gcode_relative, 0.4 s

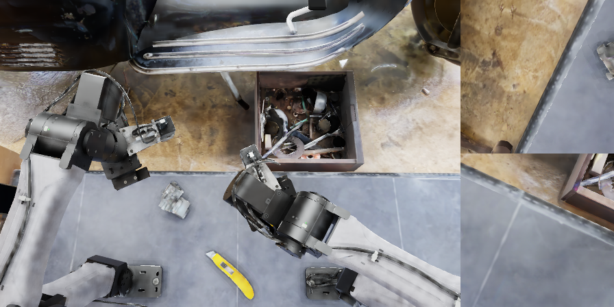R 181 -58 175, 41 13 -90, 41 -91 5, 55. L 258 207 213, 22 -9 -97, -90 -40 -16, 92. Camera 50 -4 881, 30 2 -96, 1 -100 -1

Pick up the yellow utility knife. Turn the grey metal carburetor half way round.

T1 G91 G1 X-84.0 Y30.5 Z-40.9 A2.3 B-3.5 C8.4 S53.6
T2 G91 G1 X-23.6 Y-28.6 Z-34.2 A3.9 B4.3 C-22.2 S92.0
